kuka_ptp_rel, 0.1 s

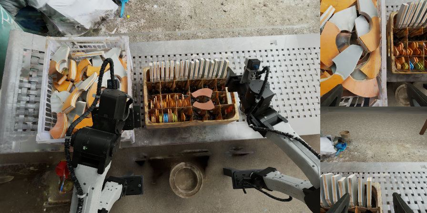R joints 22 84 57 6 21 8, 443 -193 237, 94 0 -34, 0 -100 0, 65. L joints -16 78 100 -84 -8 -14, 276 254 311, 48 1 -87, 0 -100 -1, 94. Camera 139 141 914, 24 -3 -97, -5 -100 2

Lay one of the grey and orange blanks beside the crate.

R: PTP_REL {A1 -0.17, A2 3.54, A3 -0.68, A4 6.83, A5 0.12, A6 -1.08}
R: GRIP(24.8)
